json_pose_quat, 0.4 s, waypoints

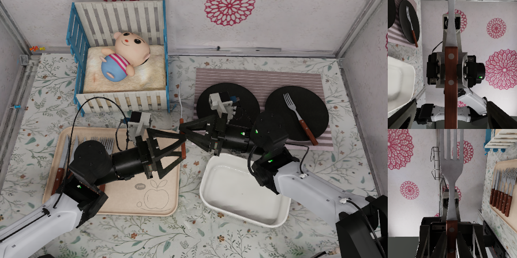R 313 1 251, 20 98 0, -1 0 -100, 13. L 266 13 252, 31 -95 -1, 1 -1 100, 88. Camera 5 0 858, 45 -3 -89, -1 -100 3
{"right": {"position": [0.313, 0.001, 0.251], "rotation": [0.702, -0.705, 0.074, -0.069], "gripper": 0.013}, "left": {"position": [0.266, 0.013, 0.252], "rotation": [0.694, 0.702, 0.116, 0.108], "gripper": 0.088}}

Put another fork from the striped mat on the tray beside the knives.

{"right": {"position": [0.314, 0.001, 0.250], "rotation": [0.700, -0.707, 0.078, -0.066], "gripper": 0.000}, "left": {"position": [0.266, 0.012, 0.252], "rotation": [0.694, 0.702, 0.121, 0.108], "gripper": 0.047}}
